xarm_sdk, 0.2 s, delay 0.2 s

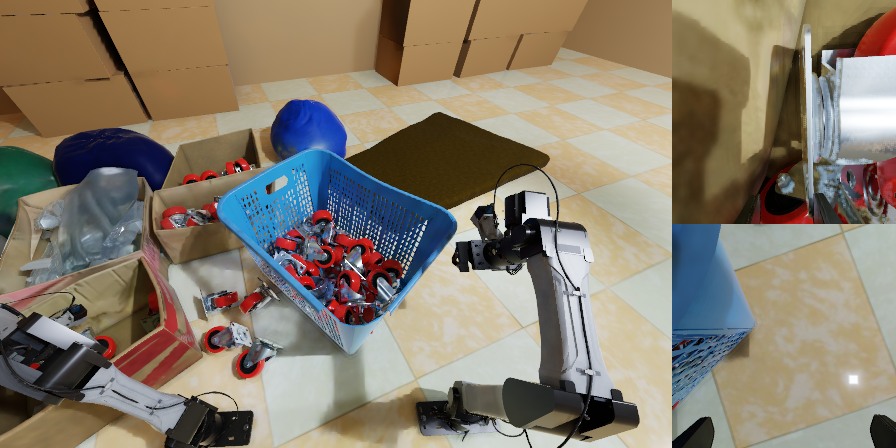R 279 -350 297, 46 2 -89, 1 -100 -2, 92. L 178 754 93, 12 27 -95, -60 -75 -29, 32. Camera -90 13 833, 68 -4 -73, -4 -100 1
right.set_servo_cartesian([279.2, -350.4, 297.4, -178.8, -27.6, 0.0])
right.set_gripper_position(848)
left.set_servo_cartesian([178.1, 754.4, 92.8, -163.0, 4.0, -37.4])
left.set_gripper_position(294)

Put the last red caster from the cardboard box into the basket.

right.set_servo_cartesian([279.2, -350.5, 297.5, -178.8, -27.7, 0.1])
right.set_gripper_position(850)
left.set_servo_cartesian([178.1, 747.3, 81.5, -164.6, 2.7, -37.9])
left.set_gripper_position(299)
